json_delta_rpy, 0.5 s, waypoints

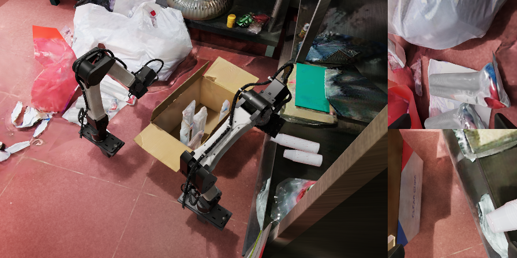R 272 -322 461, 48 0 -88, -2 -100 -1, 94. L 317 360 162, 37 67 -64, 1 -69 -72, 75. Camera -335 -450 1314, 44 30 -84, 57 -82 1

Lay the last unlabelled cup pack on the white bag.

{"done": true}
